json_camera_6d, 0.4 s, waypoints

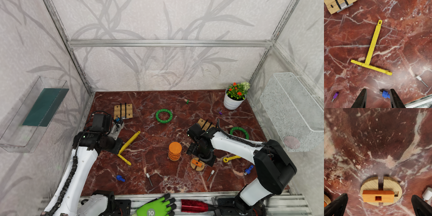R 197 269 874, -1 62 79, 86 40 -30, 93. L -206 168 769, 14 26 96, 94 26 -21, 33. Camera 885, 1 -63 -78
{"right": {"position": [0.197, 0.269, 0.874], "rotation": [0.504, -0.676, 0.538, 0.864, 0.403, -0.303], "gripper": 0.093}, "left": {"position": [-0.206, 0.168, 0.769], "rotation": [0.307, -0.929, 0.208, 0.942, 0.264, -0.207], "gripper": 0.033}}

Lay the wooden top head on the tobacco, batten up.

{"right": {"position": [0.196, 0.290, 0.881], "rotation": [0.496, -0.675, 0.546, 0.868, 0.388, -0.309], "gripper": 0.093}, "left": {"position": [-0.206, 0.167, 0.769], "rotation": [0.305, -0.929, 0.209, 0.942, 0.263, -0.207], "gripper": 0.034}}
